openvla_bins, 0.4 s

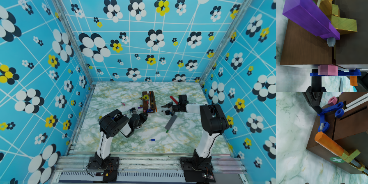R 208 144 953, -84 13 53, -22 -97 -10, 34. L 69 192 948, 62 -32 72, 45 -61 -66, 12. Camera 883, -1 -64 -77

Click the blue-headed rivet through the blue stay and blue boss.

128 128 128 128 128 128 98 129 128 127 132 120 126 19
